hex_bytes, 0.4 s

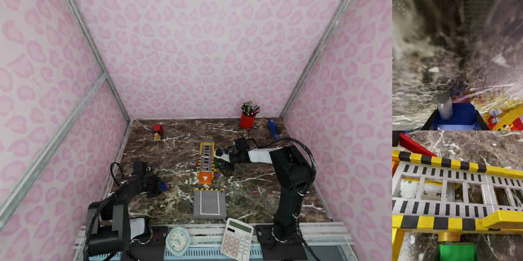R 113 847 466, -78 63 7, 10 1 100, 38. L -193 853 335, 43 86 27, -15 -22 96, 37. Camera 876, -1 76 65, 100 2 0

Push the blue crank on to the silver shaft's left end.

800800800800800800B8A7A383574E7FC8047FEBAE
